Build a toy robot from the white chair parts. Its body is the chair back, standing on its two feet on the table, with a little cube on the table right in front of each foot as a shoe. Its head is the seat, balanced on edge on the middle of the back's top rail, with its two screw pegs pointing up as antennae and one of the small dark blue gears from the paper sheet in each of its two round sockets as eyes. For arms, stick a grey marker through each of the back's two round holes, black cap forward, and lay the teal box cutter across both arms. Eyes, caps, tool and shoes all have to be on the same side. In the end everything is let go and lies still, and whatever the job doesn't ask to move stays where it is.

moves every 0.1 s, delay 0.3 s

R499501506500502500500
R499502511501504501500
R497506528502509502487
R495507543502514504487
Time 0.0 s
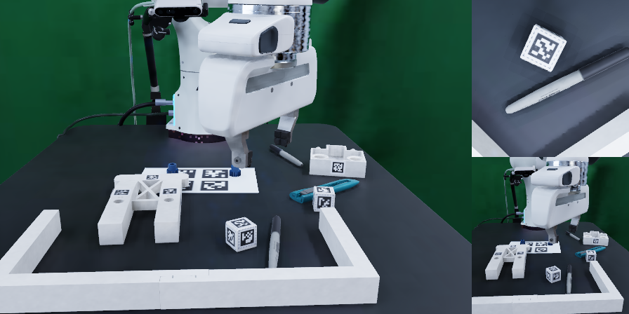C518 R508539376498600505555497583080e487416465

R493509564503520505481
R491507581503524507486
R489505593503527508485
R487503599503529508491
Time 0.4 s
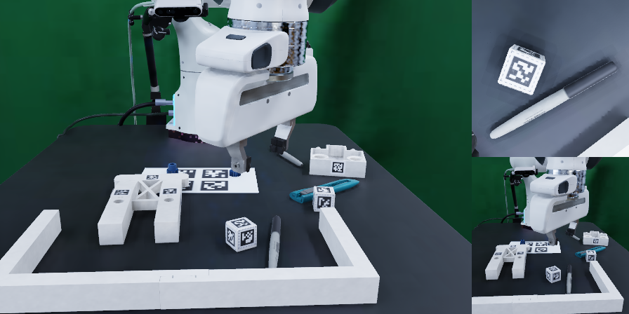C518 R508544384497599510565495576061e487415467

R486502599504529508494
R486502598504529507500
R487501586503526506500
R490500574502523504500
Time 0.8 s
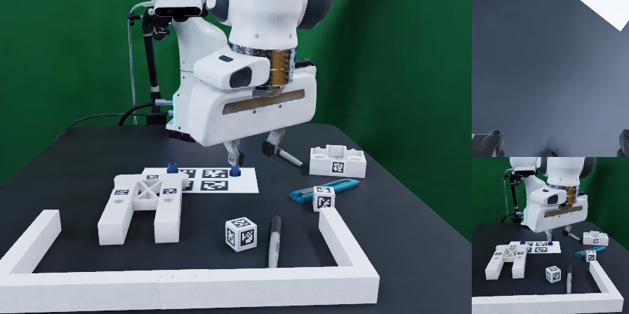C518 R505551414493598520586496551045e488410475

R493497554501518503500
R495494538500513501500
R498491521499509500500
R499490511498505500500
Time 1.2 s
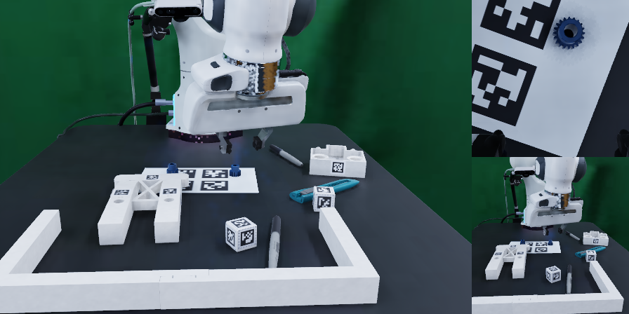C518 R502554434492596526594499533045e488407481

R500490505497504500500
R501490504497503500500
R501490504497503500500
R501490504498502500500
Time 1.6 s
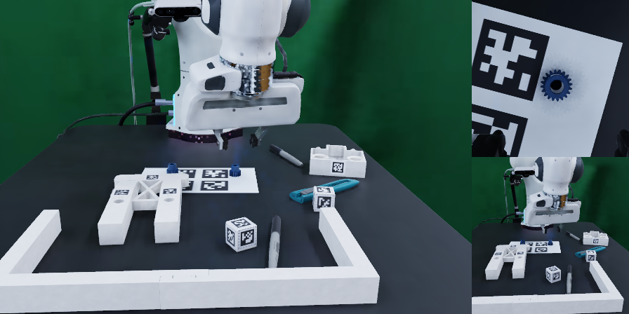C518 R501554438492596527596500528045e488406483

R500491504
R500492503
R500495502
R500498501
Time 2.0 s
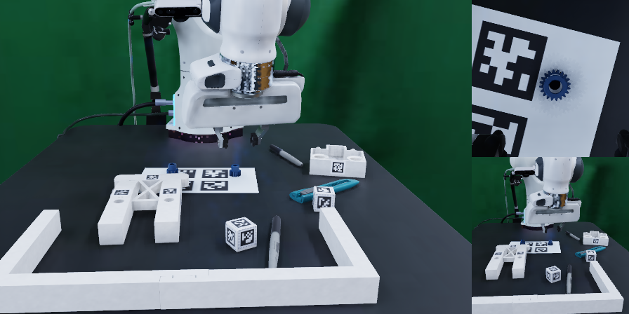C518 R501553439493596526596500527045e488405485

hold
R500502499
R500502499
R500502499
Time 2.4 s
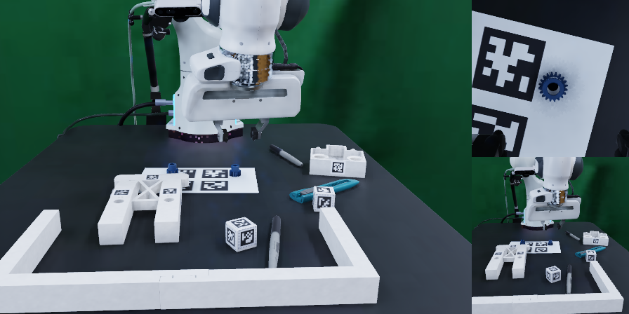C518 R501551440493597525597500526045e487404488

R500502499
R500502499
R500502498
R501502498
R501502498
R501502498
R501502498
R501502498
R500503499
R500503500
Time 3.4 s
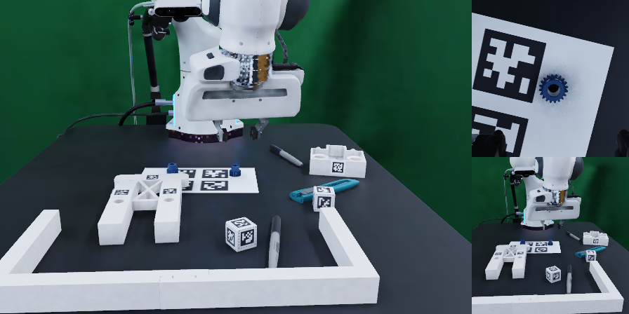C518 R501551440493596525597500526045e487404488

R500503500
R500502500
hold
hold
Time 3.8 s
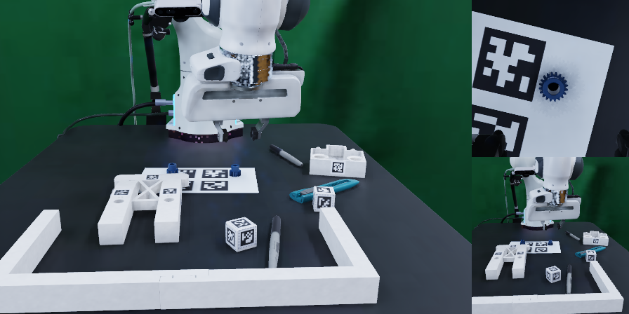C518 R501552440493596526597500526045e487404487

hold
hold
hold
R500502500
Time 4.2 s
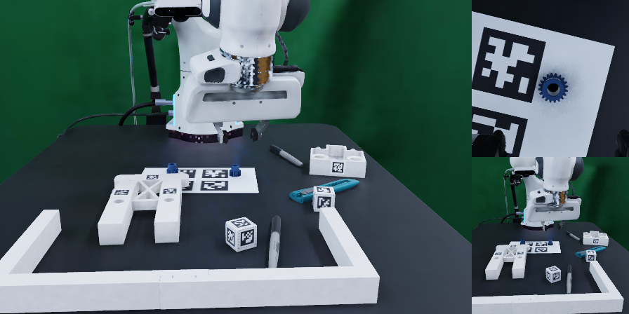C518 R501552440493596526597500526045e487405486

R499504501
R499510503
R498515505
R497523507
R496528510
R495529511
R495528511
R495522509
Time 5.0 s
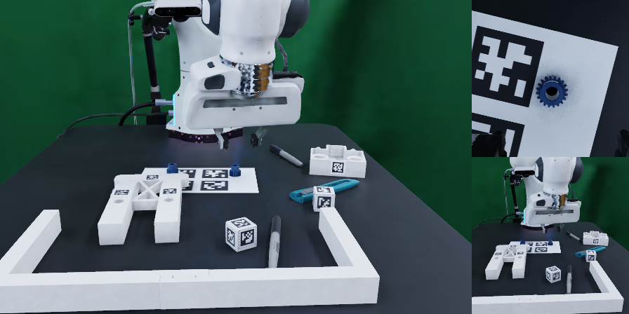C518 R501558441493596526597500526045e489407481

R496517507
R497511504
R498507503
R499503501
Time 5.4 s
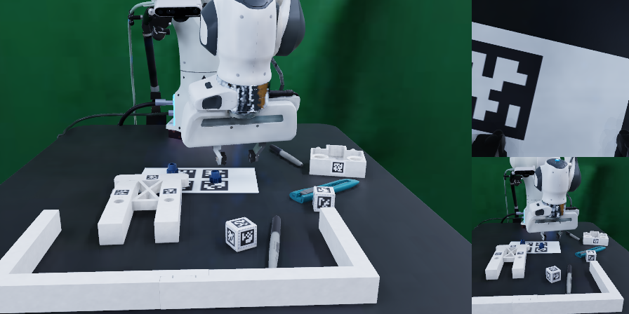C518 R500564443494596527597499525045e490410475

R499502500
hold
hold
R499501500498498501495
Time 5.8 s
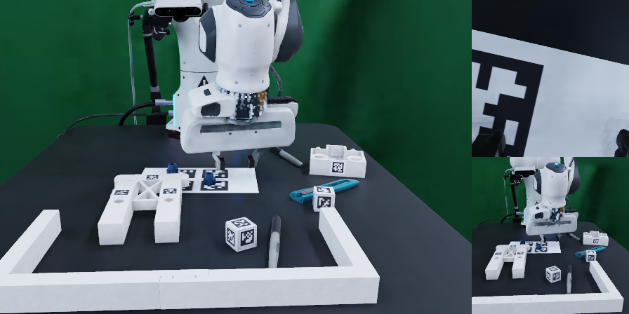C518 R500566444494596527597499525045e490412472

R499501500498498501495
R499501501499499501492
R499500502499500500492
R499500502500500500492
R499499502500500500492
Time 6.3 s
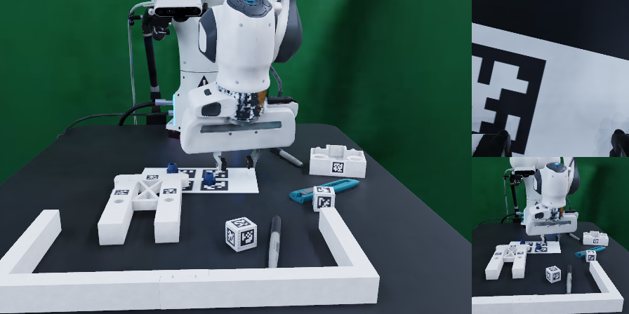C518 R500566443493596526597500526038e490412472

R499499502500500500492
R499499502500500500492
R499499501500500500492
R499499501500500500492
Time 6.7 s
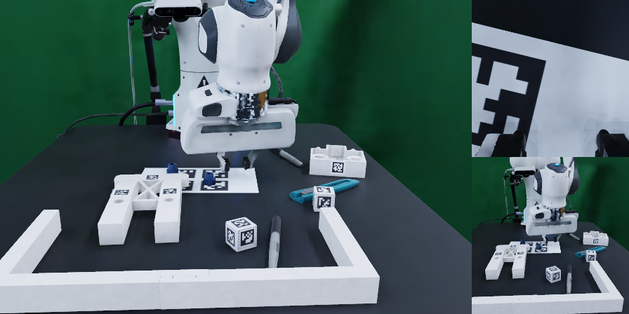C518 R500566443493596525597500526026e491412472

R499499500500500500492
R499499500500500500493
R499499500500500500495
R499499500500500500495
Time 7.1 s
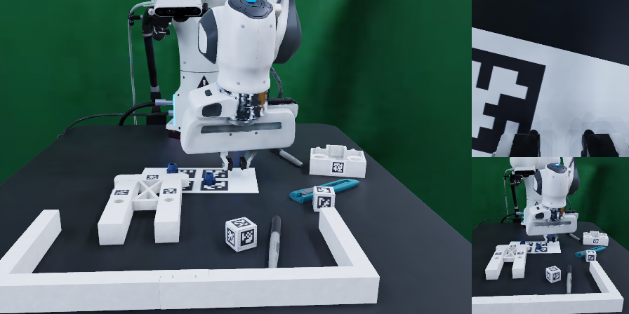C518 R500566444493596526596500526014e491412472

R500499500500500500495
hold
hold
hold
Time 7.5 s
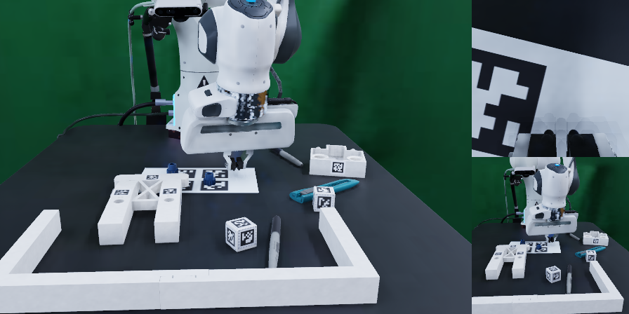C518 R500566444493596526596500526000e491412472

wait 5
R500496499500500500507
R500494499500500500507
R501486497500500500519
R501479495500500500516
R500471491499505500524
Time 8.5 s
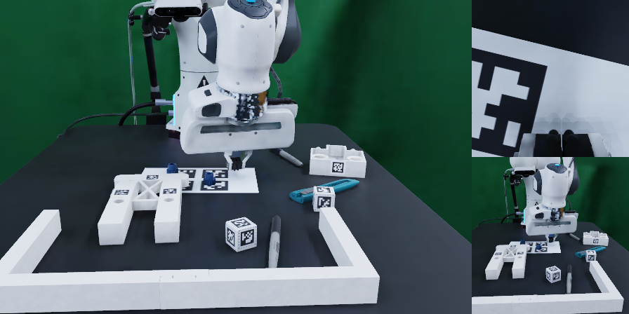C518 R500566444493596526597500526008e490411473

R498466489498509499518
R492466486497519499516
R488469485496528499508
R482476484494538499500
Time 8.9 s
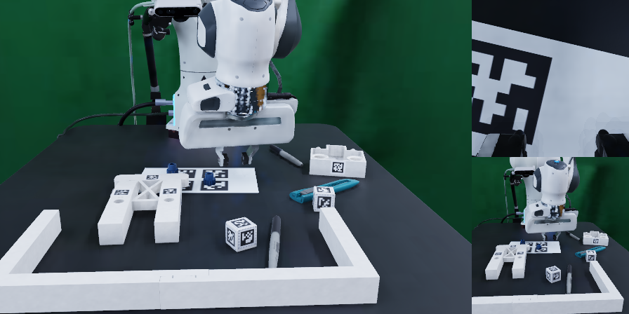C518 R499562441493597525597501523035e489409476

R477481483493545499500
R477487485494544499500
R479490485494540499500
R487492489495530499500
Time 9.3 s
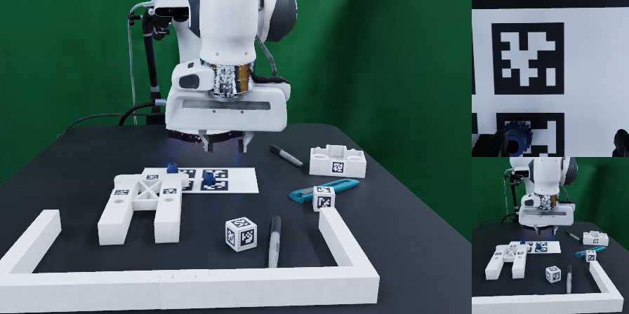C518 R494555435500598520599502490043e485406482

R493493493496522499500
R499494496497513499500
R502494498498508499500
R503495500499504498500
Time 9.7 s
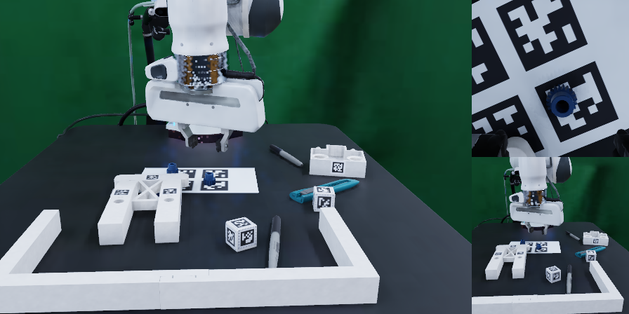C518 R487553431505599514590502457043e483405484

R503495500499503498500
R503495500499502498500
R503495500499502498500
R503495500
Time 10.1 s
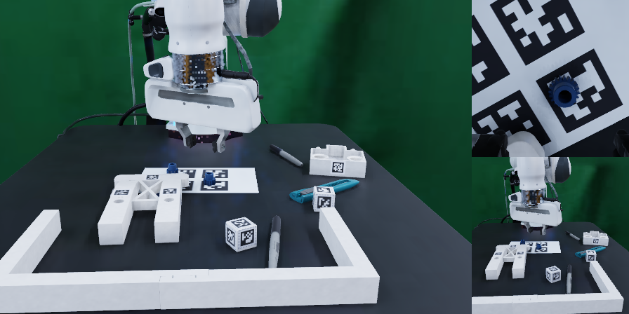C518 R487553431505599513588502453043e483405484

R503496501
R503498501
R502499501
hold
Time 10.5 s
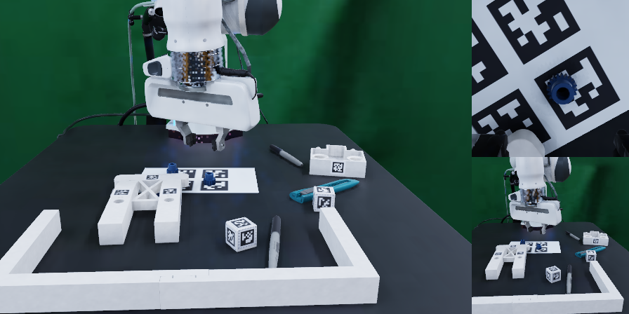C518 R487552431507599512587500450043e483405485

hold
hold
hold
R500503500
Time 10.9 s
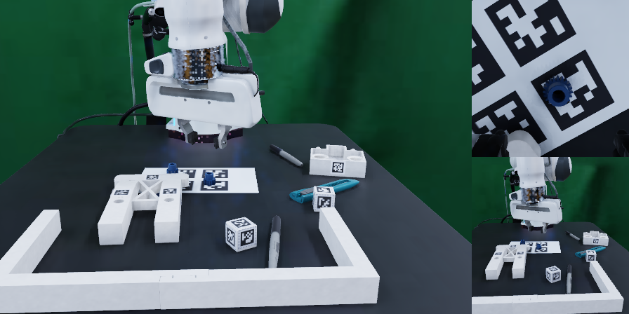C518 R488552431507599512587500451043e483405486

R500505500
R500511500
R501518500
R502526500
R503535500
R503539500
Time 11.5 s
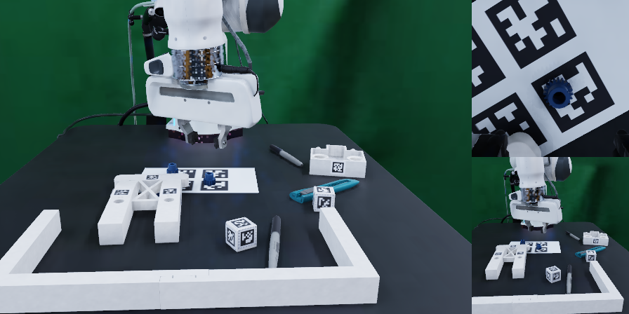C518 R487552432508599512587499451043e483405485

R502541499
R501536497
R500531495
R500525493
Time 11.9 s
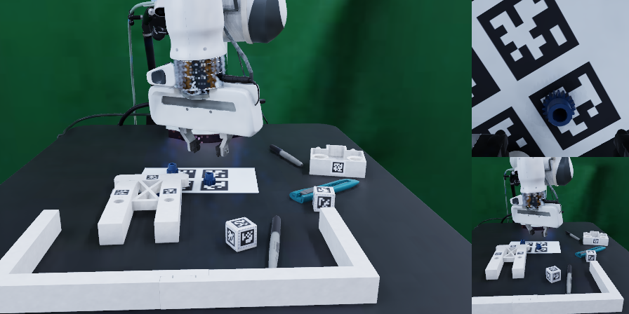C518 R488558433508599512587499451043e485407480

R500520493
R500517494
R501515494
R501514495
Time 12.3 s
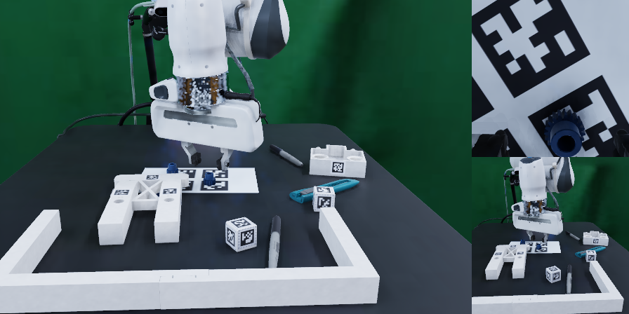C518 R488563434507599513587500451043e485410474

R501513495
R500513495500501500495
R500513495500501500495
R500513496500500500492
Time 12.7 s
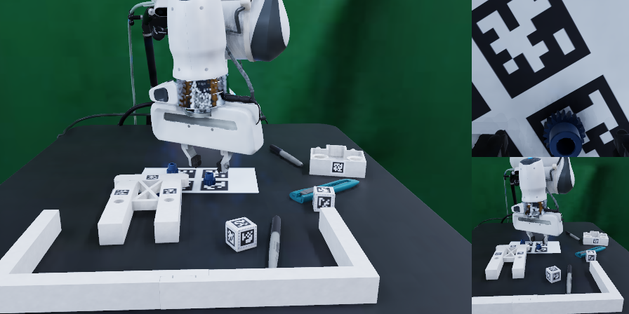C518 R489563433507599512587500451042e485411472

R500511498501500500492
R500508500501500500492
R500503500500500500492
R500499500500500500492
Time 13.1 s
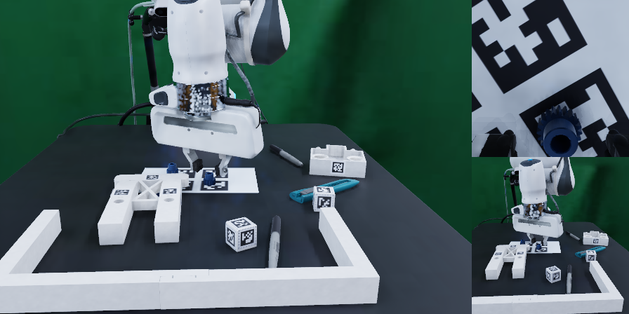C518 R489565432507599512587500451033e485413470

R500497501500500500492
R500496501500500500492
R500496501500500500492
R500496501500500500492
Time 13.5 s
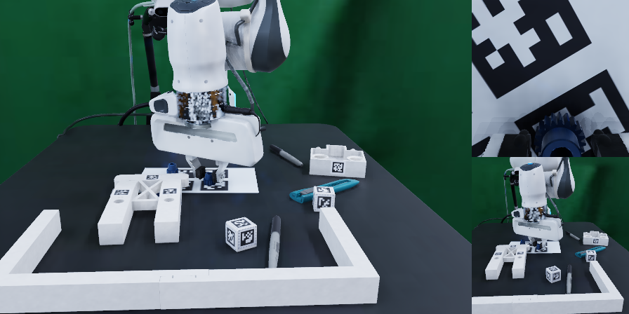C518 R489567432507599513587500451021e485414467

R500496501500500500493
R500497502500500500494
R500497502500500500495
R500497502500500500495
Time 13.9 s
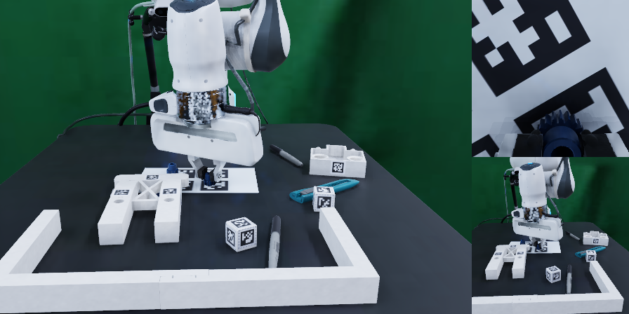C518 R488567432507599512587500451014e485414468

R500497502500500500506
R500497502
R500497502
R500497502
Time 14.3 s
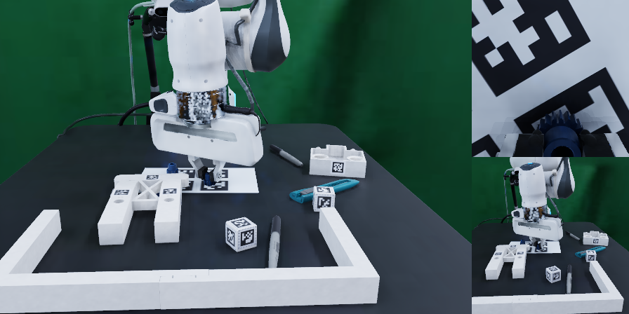C518 R488567432507599512587500451014e485414468

R500497502
R500497502
R500497501
R501498501
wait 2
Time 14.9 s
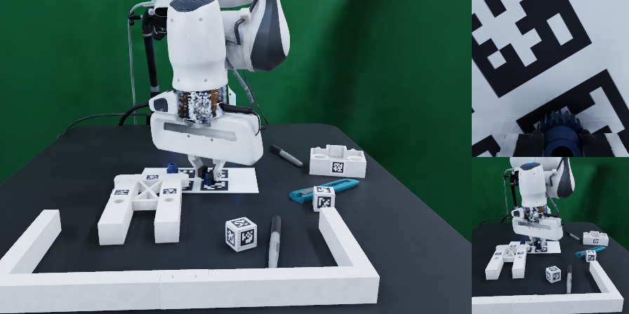C518 R488567432507599512587500451014e485414468

hold
hold
hold
hold
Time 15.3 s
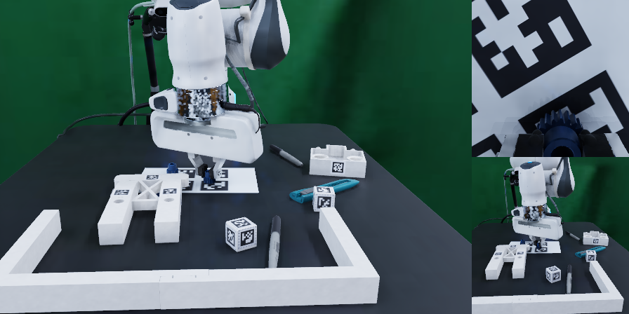C518 R489566432507599512587500451014e485413469

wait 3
R499496499
R499492499
R502481500
R505471500
R517463505
R529459510
R547464518
R561471523
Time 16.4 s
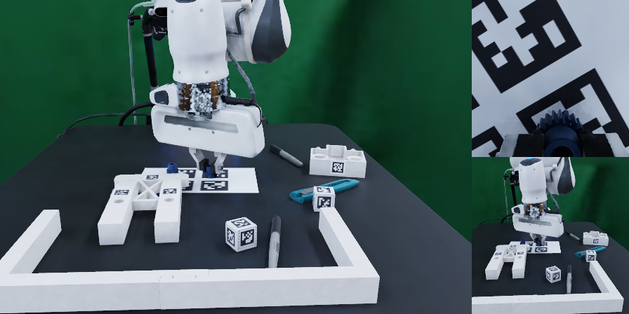C518 R490561432508599513587500451014e486410475

R573480527
R580487529
R579494526
R575499523
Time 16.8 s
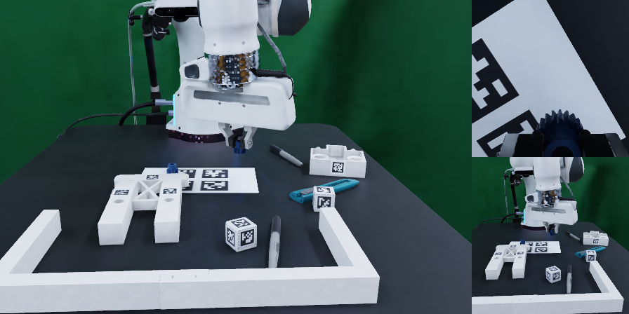C518 R511551439508599513587499451014e490405488

R561506515
R551513507
R534521498498501499500
R522528494
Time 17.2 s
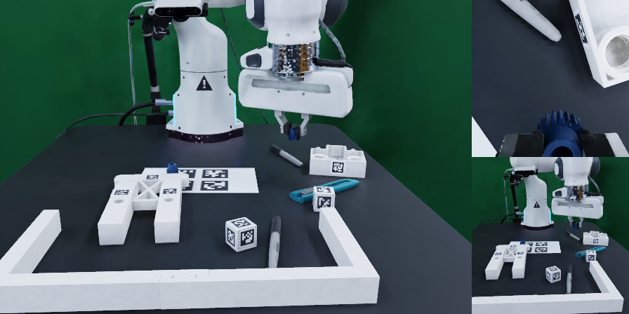C518 R531550447507599513588500452014e495404492

R513528492
R510525492
R509519492
R509514492
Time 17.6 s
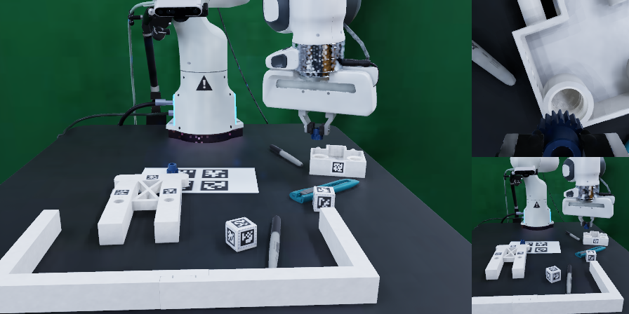C518 R538553449507599511588499452014e499406489

R508511493
R507509493
R506509494
R506509494
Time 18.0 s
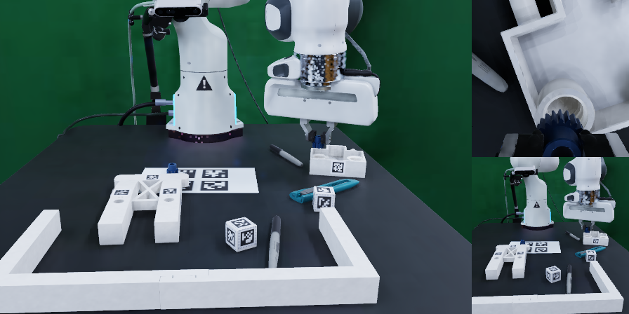C518 R538555448507599512588499452014e500407486

R505509495
R504509497
R503506498
R501503499
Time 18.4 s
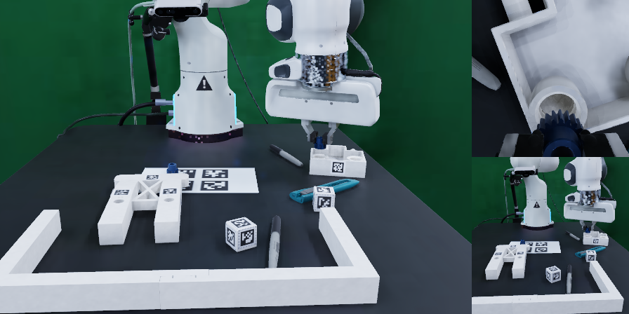C518 R539555447508599511588499452014e501408485

hold
R499497500
R498496500
R499497501
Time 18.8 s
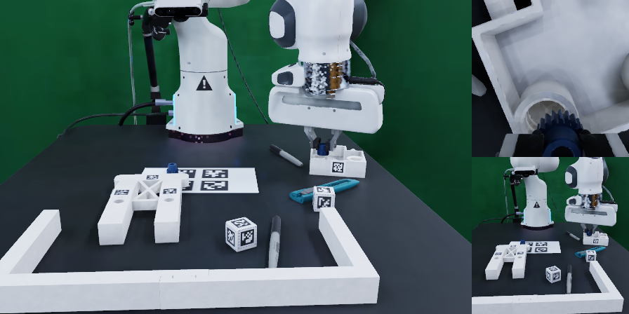C518 R540558447508599512587499451014e502409482

R499497501
R499497501
R498497501
R498497500
R498497500
R498497500
R498497500
R498497501
R498497501
R498498502
